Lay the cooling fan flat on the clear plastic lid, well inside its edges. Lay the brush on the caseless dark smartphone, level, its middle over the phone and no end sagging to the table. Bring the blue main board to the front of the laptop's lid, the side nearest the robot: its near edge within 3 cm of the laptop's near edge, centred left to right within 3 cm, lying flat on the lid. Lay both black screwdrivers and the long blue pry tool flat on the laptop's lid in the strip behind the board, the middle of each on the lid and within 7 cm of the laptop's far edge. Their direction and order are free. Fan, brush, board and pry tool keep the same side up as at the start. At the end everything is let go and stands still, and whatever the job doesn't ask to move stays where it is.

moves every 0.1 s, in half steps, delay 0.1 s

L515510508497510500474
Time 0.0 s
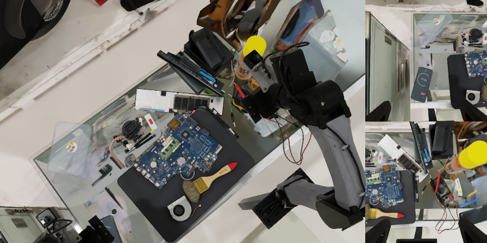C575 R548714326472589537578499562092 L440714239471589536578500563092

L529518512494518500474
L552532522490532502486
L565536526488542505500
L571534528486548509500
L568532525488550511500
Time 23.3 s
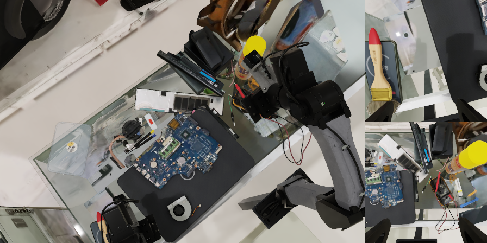C575 R548714326472589537578499562092 L470762241493599515592500539085

L560494513506478502500
L571492522509482505500
L546494514508480507500
L539494519512478508500
L543496527515478510500
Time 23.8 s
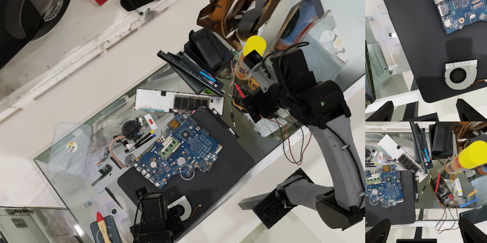C575 R548714326472589537578499562092 L483762245494598516590499543085

L556498539518480513500
L536498537516480512500
L525506538516478509500
L521508540519478509500
L525510541519484509500
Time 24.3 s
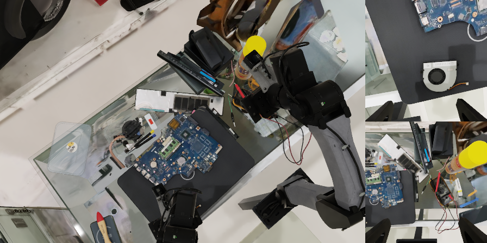C575 R548714326472589537578499562092 L494763249489598519588501548085

L522512538517486507500
L509508529515486508500
L499512523513488506500
L492514515510492506500
L491518511510494506500
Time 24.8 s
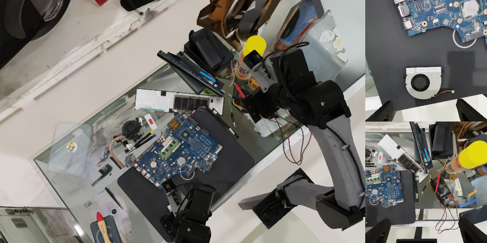C575 R548714326472589537578499562092 L500766253486596523585500552085

L492518509508496507500
L492518509509496505500
L491518511509496505500
L491516511508496507500
L491508511508498507500
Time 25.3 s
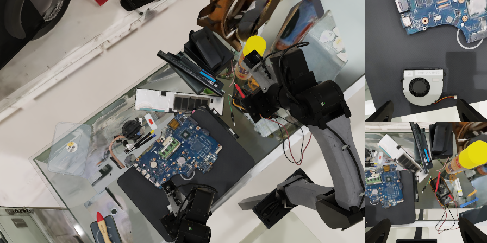C575 R548714326472589537578499562092 L500770253486596523585500553085

L491502511508498507500
L489500506509498505500
L490500505506498505500
L489500504506498505500
L490498505506498505500
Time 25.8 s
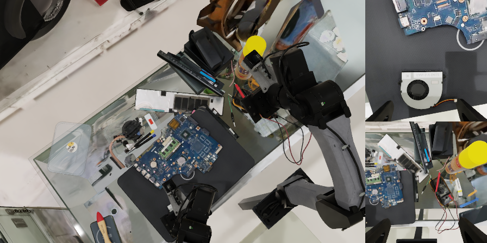C575 R548714326472589537578499562092 L500770254485596524585500553085

L490498505506498505500
L490498505506498505500
L490498505506498505500
L490498505506498505500
L490498505506498505500
L493498502506498502500
L496496502
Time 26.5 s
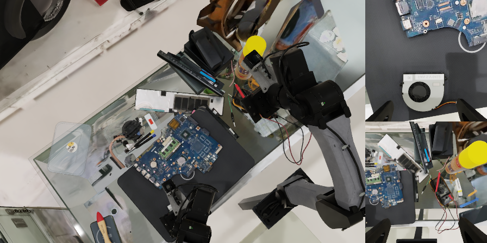C575 R548714326472589537578499562092 L500771254484595525585501553085

L497496503
L497494503
L497494503
L499494502
L499494502
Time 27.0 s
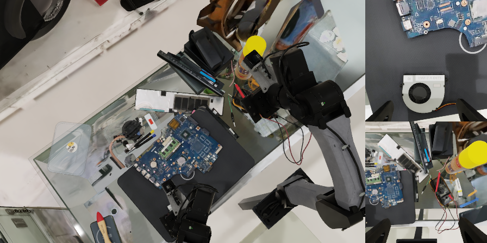C575 R548714326472589537578499562092 L499771254483595525584501554085

L499494502
L499494502
L499494502
L499494502
L499494502
L499496502
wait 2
L497504500
L496510499500502503500
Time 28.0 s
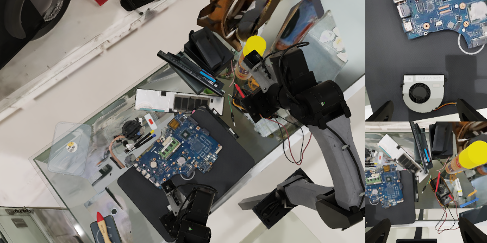C575 R548714326472589537578499562092 L499771255483595527584500554085

L494514498
L496514499
L496516502
L497514503
L497516503
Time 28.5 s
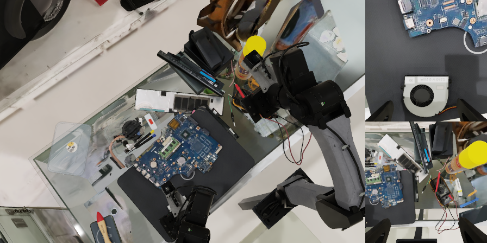C575 R548714326472589537578499562092 L499773254483595527584500554085

L499518504
L499518502
L499520502
L499522502
L499524502
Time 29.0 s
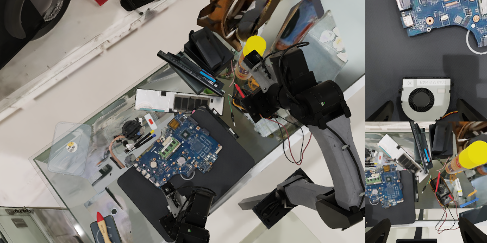C575 R548714326472589537578499562092 L499775254483594528584499554085

L499524502
L499526502
L499526502
L499526502
L500500500500500500500
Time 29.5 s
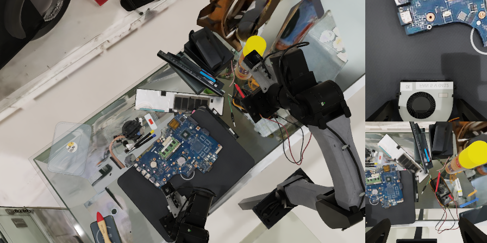C575 R548714326472589537578499562092 L499778254483594528584499554085

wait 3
L500502500500500500495
L500502500500500500495
L500500500500500500490
L502500501500500500490
L502500501500500500490
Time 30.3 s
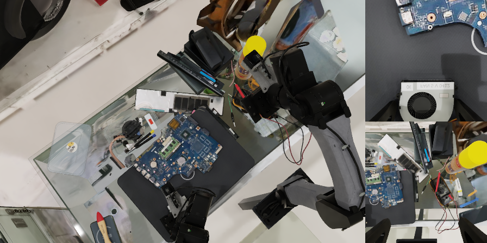C575 R548714326472589537578499562092 L498778254482594528584499554075

L502500501500500500490
L502500501500500500490
L501502498498500499490
L501502498498500499495
L501502498498500499495
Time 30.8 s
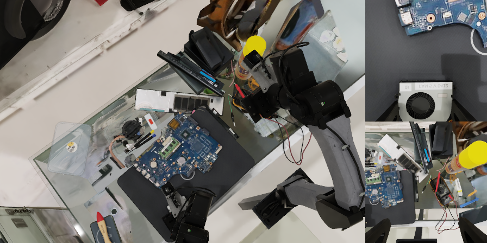C575 R548714326472589537578499562092 L498778254483594529584499554066

L501502498498500499495
L501502498498500499505
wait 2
L501474498
L501448498
L482420508500498500500
L464400516501494498500
L439424518498492499500
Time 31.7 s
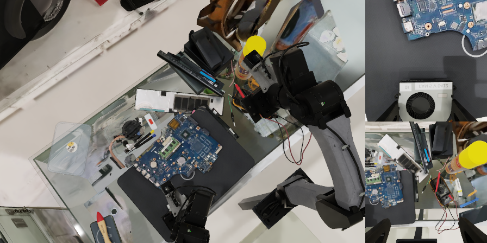C575 R548714326472589537578499562092 L498771256482594530583498555066

L424458513493494499500
L421484511490498499500
L450490509490504499500
L454490519493506499500
L448490529497504497500
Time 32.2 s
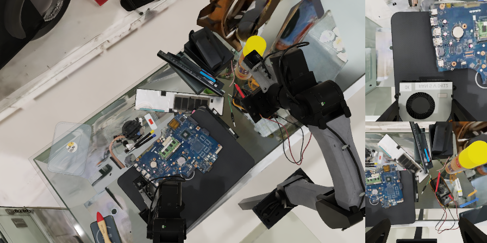C575 R548714326472589537578499562092 L482765259478594528576499565066

L430488534497500497500
L448488532
L450486539503504497500
L443486543505504497500
L424484550505498497500
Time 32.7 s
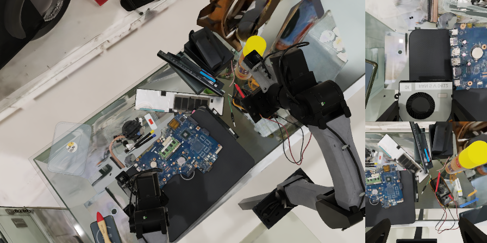C575 R548714326472589537578499562092 L470765261477595522573501569066

L443484546507502498500
L445484550507502498500
L441486552507502498500
L422488559507498498500
L439488548507500501500
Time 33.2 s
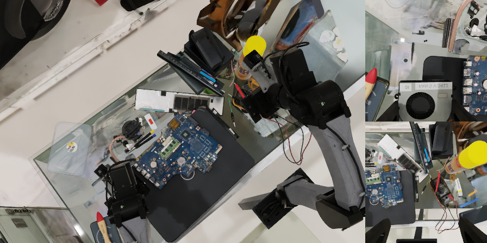C575 R548714326472589537578499562092 L456765267476595520567501574066

L442490550507500501500
L437490554507500501500
L420492560507496498500
L438494547507498498500
L441496549506500500500
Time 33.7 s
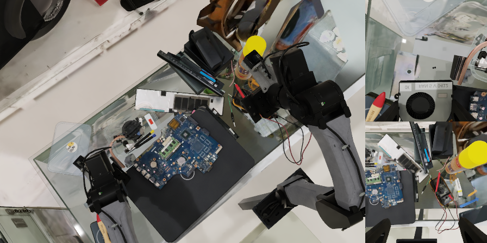C575 R548714326472589537578499562092 L441765274474595519561501579066

L440498553506498500500
L423500563504496498500
L442502545
L447506542503498497500
L449510543501496496500
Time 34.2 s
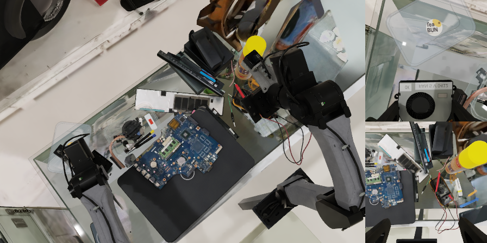C575 R548714326472589537578499562092 L430766282472594520557500582066

L436512558500494494500
L452514540498496496500
L454516534497494495500
L453518536497492495500
L435520552498488496500
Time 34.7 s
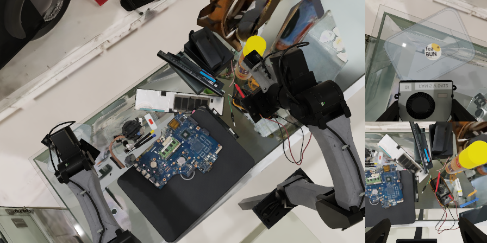C575 R548714326472589537578499562092 L420768292471594520554499584066

L451520532497490495500
L460534518495490493500
L468540512492490493500
L464546519494490495500
L471540512494492495500
